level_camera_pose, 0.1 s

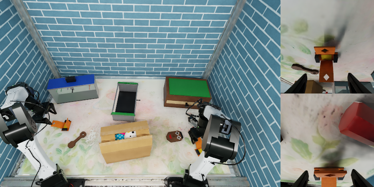R 353 840 356, 7 97 -23, 95 0 30, 69. L -493 788 460, 33 94 -1, 0 1 100, 68. Camera 875, 2 77 64, 100 -2 0
R588710339507597477595500530069 L377697365533594499500501600068

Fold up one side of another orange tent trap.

R588710339507597477595500530068 L374697365532595499500501600068
